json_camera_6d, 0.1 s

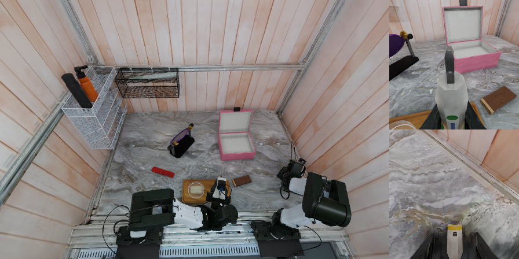R 523 250 928, 49 6 87, 72 53 -44, 48. L 117 248 788, 19 -63 75, 98 15 -13, 26. Camera 895, -1 -63 -78
{"right": {"position": [0.523, 0.250, 0.928], "rotation": [0.488, -0.845, -0.219, 0.724, 0.532, -0.439], "gripper": 0.048}, "left": {"position": [0.117, 0.248, 0.788], "rotation": [0.027, -0.759, -0.650, 0.981, 0.146, -0.129], "gripper": 0.026}}

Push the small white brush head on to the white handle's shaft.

{"right": {"position": [0.522, 0.250, 0.929], "rotation": [0.488, -0.845, -0.219, 0.724, 0.532, -0.439], "gripper": 0.004}, "left": {"position": [0.117, 0.248, 0.788], "rotation": [0.029, -0.759, -0.650, 0.981, 0.147, -0.128], "gripper": 0.000}}
